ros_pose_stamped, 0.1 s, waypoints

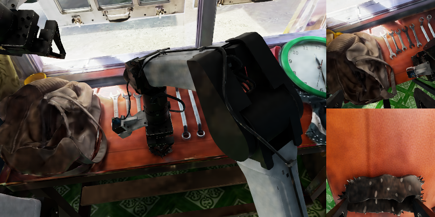R 294 51 23, 0 0 -100, 95 30 0, 84. L 277 272 306, 47 -2 -88, -3 -100 1, 95. Camera -63 -49 558, 65 15 -75, 16 -99 -6
right_pose: {position: {x: 0.2941, y: 0.0508, z: 0.0229}, orientation: {x: -0.592, y: -0.806, z: 0.002, w: 0.001}}
right_gripper: {position: 0.0839}
left_pose: {position: {x: 0.2769, y: 0.2725, z: 0.3059}, orientation: {x: 0.970, y: -0.011, z: 0.243, w: 0.009}}
left_gripper: {position: 0.0946}

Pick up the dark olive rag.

right_pose: {position: {x: 0.2955, y: 0.0528, z: 0.0168}, orientation: {x: -0.595, y: -0.804, z: 0.000, w: 0.000}}
right_gripper: {position: 0.0836}
